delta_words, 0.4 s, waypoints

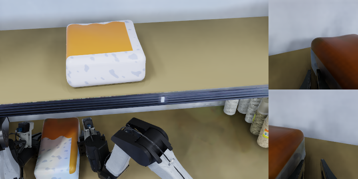R -189 821 806, -35 9 93, 94 -2 35, 30. L -363 821 787, 32 10 94, 95 -6 -31, 11. Camera 868, 0 61 80, 100 1 0

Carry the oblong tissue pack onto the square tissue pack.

R left 16 up 27 near 14 tipaway 1 ccw 3 tipleft 3 open 1 L right 24 up 21 near 7 tipaway 2 cw 6 close 1
